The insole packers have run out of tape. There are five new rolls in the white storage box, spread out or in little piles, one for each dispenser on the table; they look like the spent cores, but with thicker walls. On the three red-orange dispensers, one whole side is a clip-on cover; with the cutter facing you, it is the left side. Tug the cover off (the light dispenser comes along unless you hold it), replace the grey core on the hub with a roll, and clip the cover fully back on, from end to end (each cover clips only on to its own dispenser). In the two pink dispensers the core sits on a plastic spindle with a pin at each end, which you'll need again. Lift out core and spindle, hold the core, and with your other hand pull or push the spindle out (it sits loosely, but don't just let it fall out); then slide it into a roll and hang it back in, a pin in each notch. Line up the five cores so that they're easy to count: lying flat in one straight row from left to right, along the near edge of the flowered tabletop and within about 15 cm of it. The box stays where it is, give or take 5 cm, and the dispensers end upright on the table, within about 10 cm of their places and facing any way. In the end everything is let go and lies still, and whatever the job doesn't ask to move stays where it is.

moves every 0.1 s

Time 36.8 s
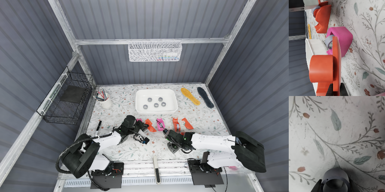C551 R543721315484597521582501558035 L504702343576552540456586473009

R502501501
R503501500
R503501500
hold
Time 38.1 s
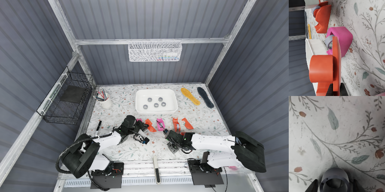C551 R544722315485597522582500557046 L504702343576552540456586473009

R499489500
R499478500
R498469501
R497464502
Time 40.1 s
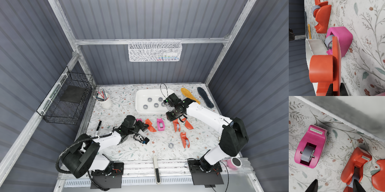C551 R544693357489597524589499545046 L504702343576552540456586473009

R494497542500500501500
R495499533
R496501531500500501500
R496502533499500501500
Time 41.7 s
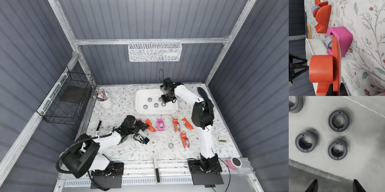C551 R542703399492597524593498537046 L504702343576552540456586473009

R496518518
R495515517501500502500
R495510514
R495510511
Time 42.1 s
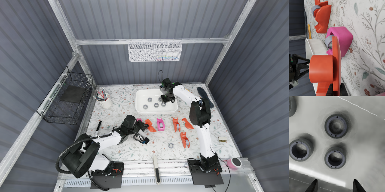C551 R542707402493597524593498537046 L504702343576552540456586473009

R496511509
R496513509
R497516508
R497519506
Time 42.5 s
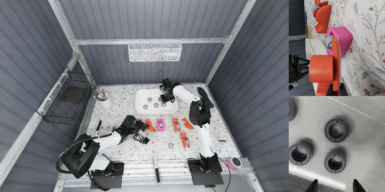C551 R541707403492596525593498536046 L504702343576552540456586473009

R498520504
R498518503
R499516502
R499514503
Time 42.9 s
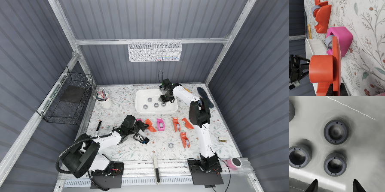C551 R541709404492596526593498536046 L504702343576552540456586473009

R499513502
R499514502
R498514501
R499512501
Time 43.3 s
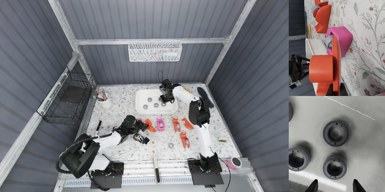C551 R541711404491596525593499536046 L504702343576552540456586473009

R499508500
R499502501
hold
hold
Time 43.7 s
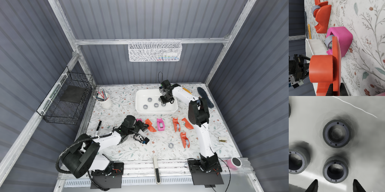C551 R541713404491597524593500537046 L504702343576552540456586473009

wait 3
R500504500500500500508
R500510501501500500508
R500515501500500500505
R500516501
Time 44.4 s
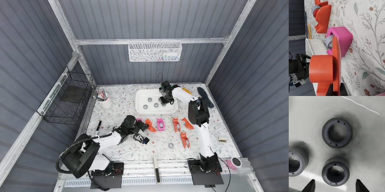C551 R541715404491597524593500537053 L504702343576552540456586473009

R500511502
R500511502
R500511501
R500512501
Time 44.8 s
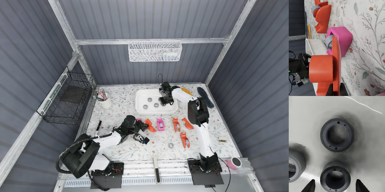C551 R541718405491596525593500537053 L504702343576552540456586473009

R500511500
R500512500
R500512500
R500509500
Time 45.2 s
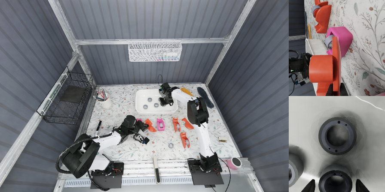C551 R541720405490596525593500537053 L504702343576552540456586473009

R501507500
R500505500
R500504500
R501504499
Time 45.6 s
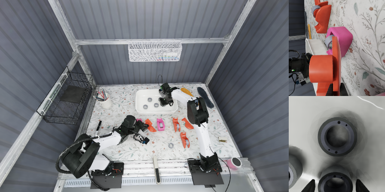C551 R541721405490596525593500537053 L504702343576552540456586473009

R501504499
R501504499
R500503499
R500501500
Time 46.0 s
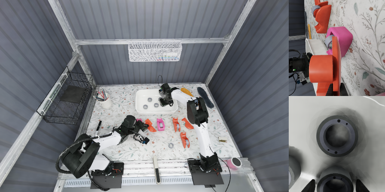C551 R541722404491597524593500537053 L504702343576552540456586473009

hold
hold
hold
R500499500501500500460
R500499500501500500460
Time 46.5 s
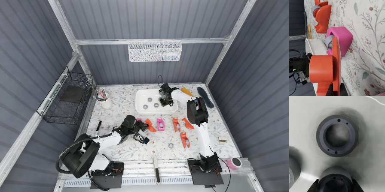C551 R541722404491597524593500537042 L504702343576552540456586473009

R500499500500500500460
R500499500500500500460
R500499500500500500460
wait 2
R499493499
R499487499
R498480498
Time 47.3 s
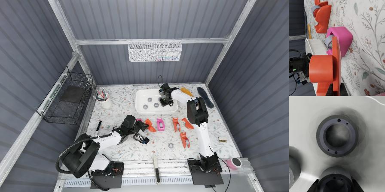C551 R541722404491597524593500537042 L504702343576552540456586473009

R498474498
R492458484496496503490
R487444471493492506490
R481437455489489508490
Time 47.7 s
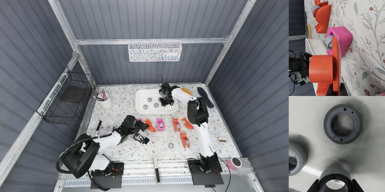C551 R541717400489598516592504539042 L504702343576552540456586473009

R476430444489487510490
R479443456493490509490
R481453458493491508490
R485464458492492506490
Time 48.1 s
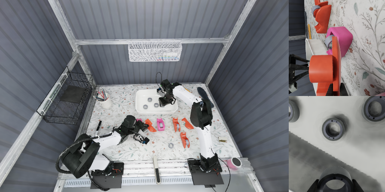C551 R534704389480598508587514547042 L504702343576552540456586473009

R486467454490491506490
R488471462492493505490
R487468460493492506490
R486468457493492506490
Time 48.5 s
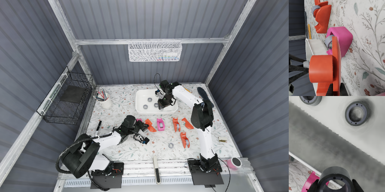C551 R531700379476597498584521551042 L504702343576552540456586473009

R484466451492492506490
R487470460494493506490
R487471459494493506490
R487472457493494506490
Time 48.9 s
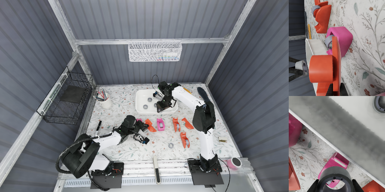C551 R526695369473596490579528554042 L504702343576552540456586473009

R485472451491493506490
R487473460493494505490
R486475459493494506490
R487477456493495506490
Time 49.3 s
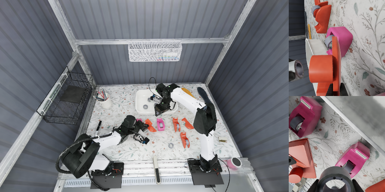C551 R522692359470594482574534557042 L504702343576552540456586473009

R485478451492494506490
R482479451492495506490
R482482458493496506490
R486486464494497505490
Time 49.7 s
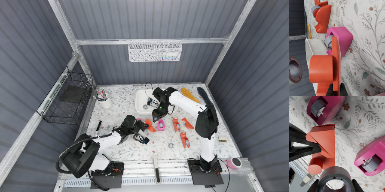C551 R516691346469591473570541559042 L504702343576552540456586473009

R488488471495498505490
R490487477497499505490
R490487483499500505490
R491488487500500505490
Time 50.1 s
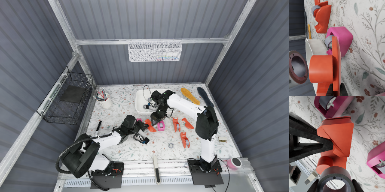C551 R514692341469590469568544559042 L504702343576552540456586473009

R492489489500500504490
R493491490500500504490
R493492491500500504490
R494494491500500503490
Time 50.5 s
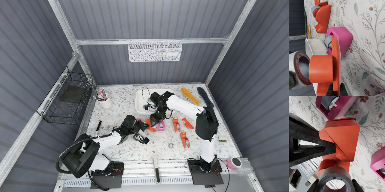C551 R513694340468590469568544558042 L504702343576552540456586473009

R494491492501500503490
R495489493501500503490
R496488493500500503490
R498487494500500503490
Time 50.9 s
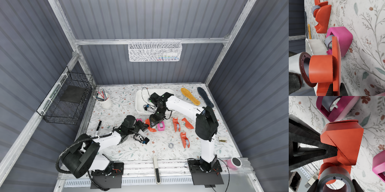C551 R512695340468590470568544559042 L504702343576552540456586473009

R498487493
R498487493
R498488494
R499490495
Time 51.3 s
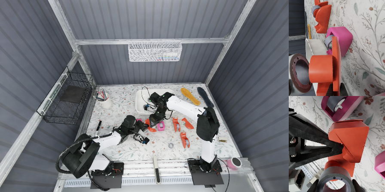C551 R511693339466589470567546559042 L504702343576552540456586473009

R500495497
R501499498
R501501498
hold
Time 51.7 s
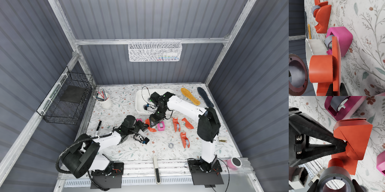C551 R511692338465589470566546559042 L504702343576552540456586473009

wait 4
R500502500
R499504499500500499490
R499505499501500498490
R499506499
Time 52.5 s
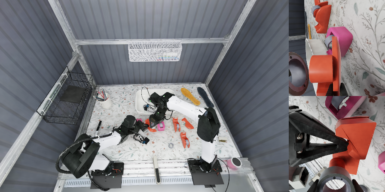C551 R511692337466589469567546559042 L504702343576552540456586473009

R499507500501499497490
R499508502502500497490
R499509503502500497490
R499510503502500497490
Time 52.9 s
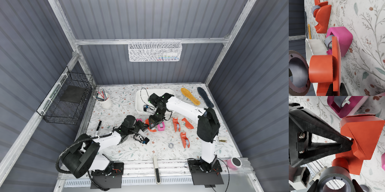C551 R510692336467589468566546559042 L504702343576552540456586473009

R499511504502500498490
R499512505
R499513505
R498512505
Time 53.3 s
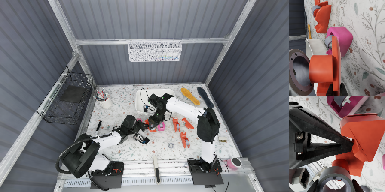C551 R510693335467589468567546559042 L504702343576552540456586473009

R498512505
R498511505502501498490
R499512505503501498490
R499512504503501499490
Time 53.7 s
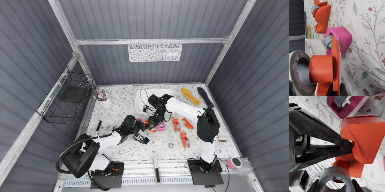C551 R509694335466589469567546559042 L504702343575552539455585472009

R499512503503501499490
R500510503503501499490 L501497502
R500508503506503502490 L502495503
R499507502509504505490 L502495503
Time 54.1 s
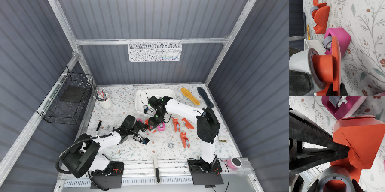C551 R509698335465589470567546558042 L504702342576552539455585472009

R497504503512506508490 L501497502
R497501505514508509490 L499498502
R495502507514509510490 L499499503
R494503507514509510490 L498499503
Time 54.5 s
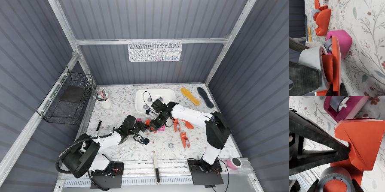C551 R510698334455588483567546559042 L505702342577552538456586473009

R495503508510506507490 L498499503
R495502508507504504490 L498499503
R496501508504503502490 L498499503
R497501507504502501490 L499499502
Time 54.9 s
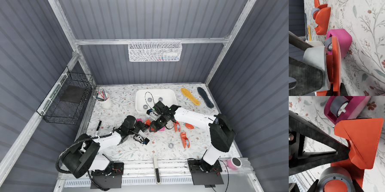C551 R509699334451586488567546558042 L504702342576552539455585473009

R498501506503501500490
R498500505503501500490
R498500505503501500490
R499500504
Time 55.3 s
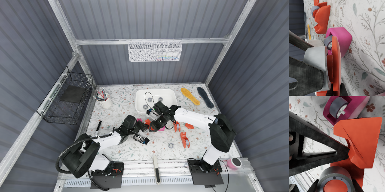C551 R509699335451587490568545558042 L504702343576552540455585473009

R499500504
R500500503 L501499499
R499499503
hold
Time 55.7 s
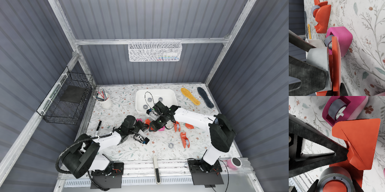C551 R509699335451587491568544559042 L504702343576552540456585473009

L501500498
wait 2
R500500500500500500514
R500500500500500500513
R500500500500500500512
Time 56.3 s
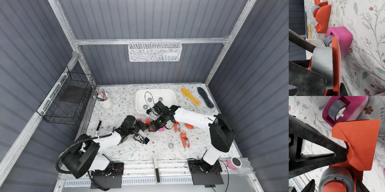C551 R509699335451587491568544559054 L504702343576552540456586473009

hold
hold
hold
R503494502
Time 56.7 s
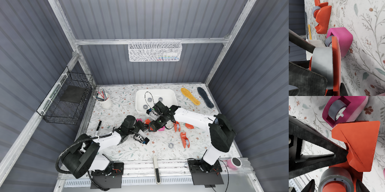C551 R509699335451587491568544559054 L504702343576552540456586473009

R506488504
R509483506
R511478507
R523479508500502497500
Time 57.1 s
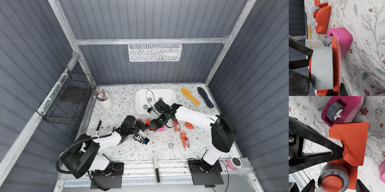C551 R510697337452587492569544558054 L504702342576552539456586473009

R535482506500503494500
R545486505499504491500
R537490503499502492500
R538494502499502491500
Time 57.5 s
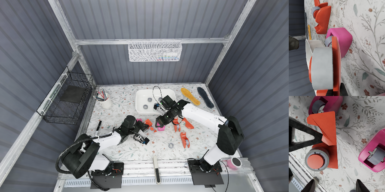C551 R522692340456590495574540554054 L504702342576552539456585473009

R540497503499502490500
R546497504499503489500
R538497503499502491500
R540500502499502490500
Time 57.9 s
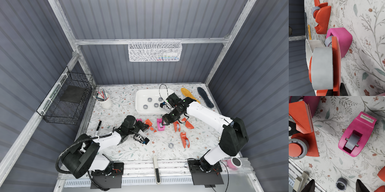C551 R534691343463593497580533550054 L504702342576552539456585473009

R542503501499501489500
R548505502499502488500
R540505500498501490500
R541508499497501490500
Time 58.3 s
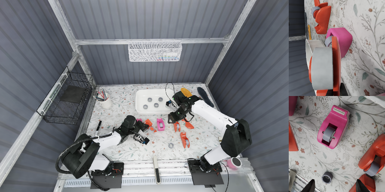C551 R545691346470595501585526547054 L504702342576552539456585473009

R542511498497501490500
R548513499496502489500
R539510498497502490500
R538510499497501490500
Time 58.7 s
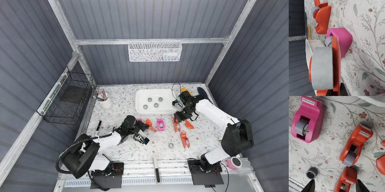C551 R557693349478598501589519542054 L504702342576552539456585473009

R539512499497501490500
R546515499496502490500
R538513498496501491500
R535517499496500491500
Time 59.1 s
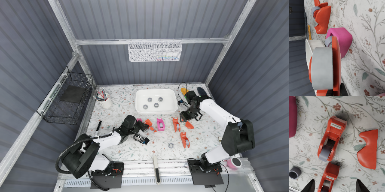C551 R569696351486599503592512538054 L504702342576552539456585473009

R534521500496500491500
R539527502496502490500
R532524502496502492500
R522528503496501492500
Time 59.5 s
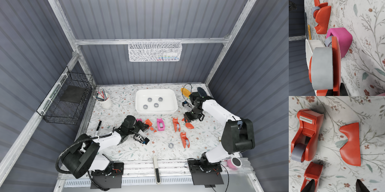C551 R579701352493600503594506534054 L504702342576552539456585473009

R514530503496500493500
R511532503496500493500
R510530502496501494500
R509525502497501495500
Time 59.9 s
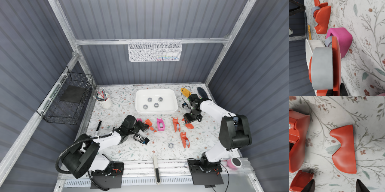C551 R581708354498600502594501534054 L504702342576552539456585473009

R507518500497501496500
R506517498497501497500
R505517496496500498500
R505518495495500498500
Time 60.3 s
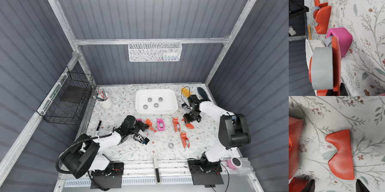C551 R582711355499600504594499534054 L504702342576552539456585473009

R504518494495500498500
R504518494495500498500
R503518493495500498500
R503516493495500499500
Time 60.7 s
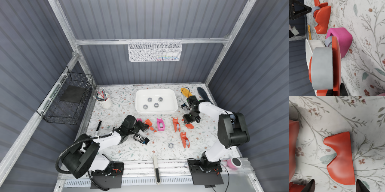C551 R582714356500600504594499534054 L504702342576552539456585473009

R503513493495500499500
R504510493495501499500
R503509492495500499500
R503509492494500499500
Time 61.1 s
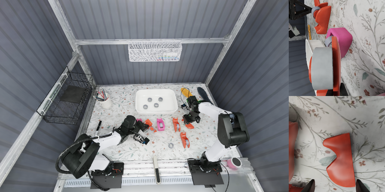C551 R582714356500600504594499534054 L504702342576552539456585473009

R503509491494500499500
R503508492495500499500
R502505493496500499500
R502502495
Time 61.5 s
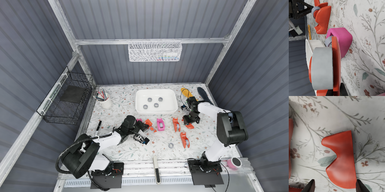C551 R583716355500600501594499533054 L504702342576552539456585473009

R501501496
R501500497
hold
hold
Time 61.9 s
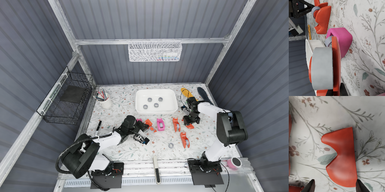C551 R583717354501600499594499533054 L504702342576552539456585473009

hold
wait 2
R502501502500494500506
R504502502500489500506
R506503503500484500500
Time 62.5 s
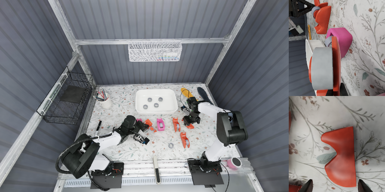C551 R584717354501600499592500539059 L504702342576552539456585473009

R506503504500482499500
R504507504500486499500
R501509504501491500500
R500508504501495500500
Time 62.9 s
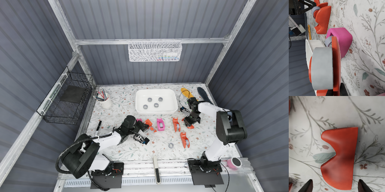C551 R585719353502600497587500550059 L504702342576552539456585473009

R499509504502497501500
R499509505
R499510505
R499507505
